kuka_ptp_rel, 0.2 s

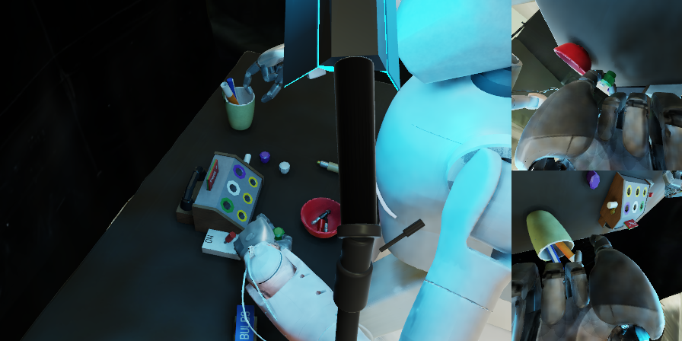R joints 84 -66 -12 95 -67 -9 -17, 523 -241 146, 19 54 -82, -93 36 2, 35, tips -44 -78 199, -39 -120 197, -20 -80 96, 0 -81 91, 19 -87 80. L joints 24 -55 39 100 -108 8 10, 348 89 44, -19 -62 -76, 95 -30 0, 24, tips -40 84 196, -40 118 197, -19 77 100, 2 78 95, 21 84 84. Camera 150 739 984, 25 -63 -73, -93 -36 0

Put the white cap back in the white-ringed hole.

R: PTP_REL {A1 -1.57, A2 -0.01, A3 -2.10, A4 3.24, A5 -4.65, A6 -1.36, A7 2.14}
R: GRIP(39.2)
R: SET_index({index_x -0.3, index_y -0.9, index_z 0.2})
L: GRIP(10.4)
